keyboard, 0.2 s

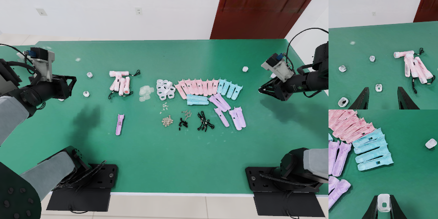R 372 442 367, -38 79 48, 75 -4 66, 18. L -348 376 367, 13 45 88, 99 0 -14, 43. Camera 522, -2 85 53, 100 2 0

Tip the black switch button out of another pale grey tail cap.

R> d17 f1 w6 i4 e7 j3 x3
